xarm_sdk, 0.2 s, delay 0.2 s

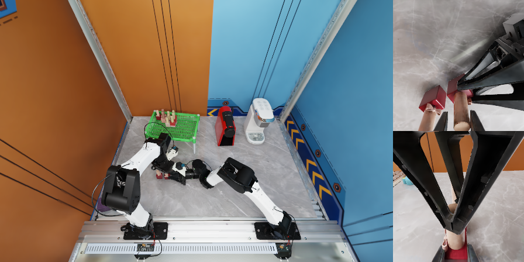R 267 222 30, -1 99 -12, 100 1 -3, 22. L 273 238 77, -1 -4 -100, -52 -85 4, 23. Camera -124 66 892, 64 0 -77, 0 -100 -1
right.set_servo_cartesian([267.1, 221.5, 29.8, -167.0, -83.2, 77.7])
right.set_gripper_position(196)
left.set_servo_cartesian([272.9, 237.7, 77.4, 177.8, -0.9, -31.5])
left.set_gripper_position(204)

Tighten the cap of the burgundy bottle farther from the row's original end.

right.set_servo_cartesian([269.9, 221.4, 30.1, -170.2, -83.5, 80.0])
right.set_gripper_position(374)
left.set_servo_cartesian([272.0, 236.8, 77.5, 173.6, -1.1, -11.7])
left.set_gripper_position(195)
